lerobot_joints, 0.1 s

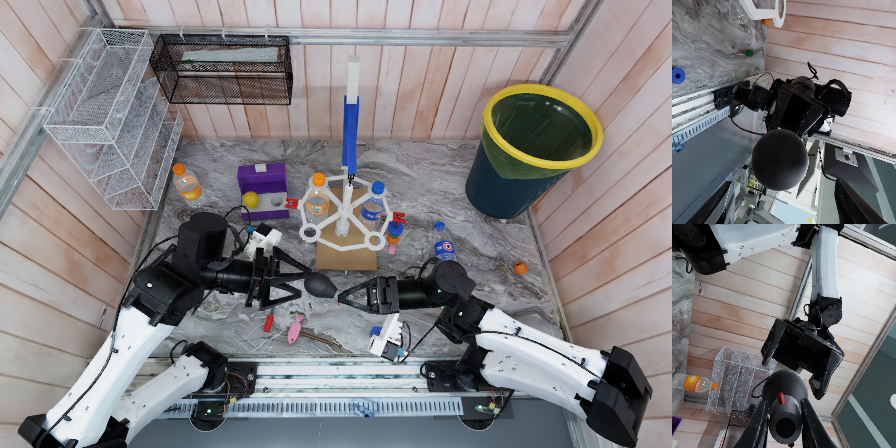R joints 52 52 26 31 -43 -104, 94 -1 293, -8 99 8, -30 -10 95, 20. L joints -30 48 59 -48 55 -69, 112 81 321, -1 -95 -32, 17 -32 93, 66. Camera -130 20 947, 50 -1 -86, -1 -100 1
{"right_j1.pos": 51.7, "right_j2.pos": 51.6, "right_j3.pos": 26.3, "right_j4.pos": 31.3, "right_j5.pos": -43.0, "right_j6.pos": -104.1, "right_grip.pos": 22, "left_j1.pos": -29.5, "left_j2.pos": 48.0, "left_j3.pos": 59.5, "left_j4.pos": -47.6, "left_j5.pos": 55.0, "left_j6.pos": -68.7, "left_grip.pos": 73}

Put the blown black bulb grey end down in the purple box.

{"right_j1.pos": 51.7, "right_j2.pos": 51.6, "right_j3.pos": 26.3, "right_j4.pos": 31.2, "right_j5.pos": -43.0, "right_j6.pos": -104.1, "right_grip.pos": 15, "left_j1.pos": -33.8, "left_j2.pos": 48.0, "left_j3.pos": 56.3, "left_j4.pos": -40.4, "left_j5.pos": 51.2, "left_j6.pos": -73.2, "left_grip.pos": 73}
